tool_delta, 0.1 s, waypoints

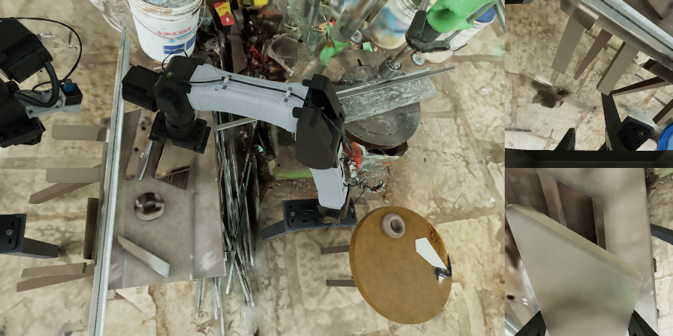R 1 683 291, 6 100 -3, 98 -6 -21, 76. L -278 604 250, 1 100 3, 56 2 -83, 32. Camera 747, 24 91 33, 97 -25 0

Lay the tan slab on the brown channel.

R502495499505501497458 L496502508498497501500
